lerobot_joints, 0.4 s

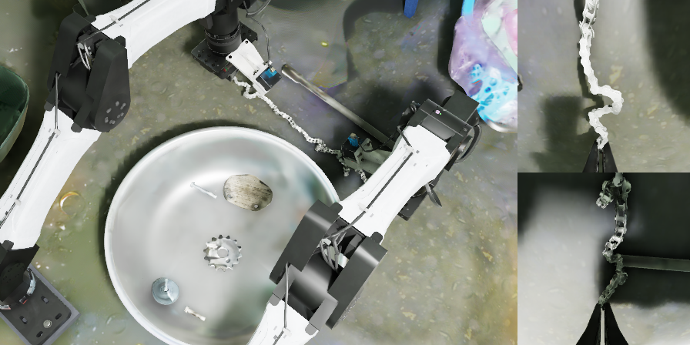R joints 2 151 139 -76 -1 -91, 510 -168 27, 3 3 -100, 100 4 3, 6. L joints 2 149 138 -76 1 93, 511 209 38, 5 -2 -100, -100 1 -5, 6. Camera 69 -255 911, 33 30 -89, 66 -75 0
{"right_j1.pos": 1.8, "right_j2.pos": 151.1, "right_j3.pos": 138.9, "right_j4.pos": -76.3, "right_j5.pos": -1.5, "right_j6.pos": -90.8, "right_grip.pos": 6, "left_j1.pos": 2.4, "left_j2.pos": 149.2, "left_j3.pos": 138.0, "left_j4.pos": -75.8, "left_j5.pos": 1.3, "left_j6.pos": 92.7, "left_grip.pos": 6}

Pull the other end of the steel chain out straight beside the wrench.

{"right_j1.pos": 0.4, "right_j2.pos": 150.8, "right_j3.pos": 137.4, "right_j4.pos": -77.1, "right_j5.pos": -0.1, "right_j6.pos": -90.5, "right_grip.pos": 0, "left_j1.pos": 3.2, "left_j2.pos": 151.5, "left_j3.pos": 138.2, "left_j4.pos": -77.6, "left_j5.pos": 0.5, "left_j6.pos": 93.0, "left_grip.pos": 0}
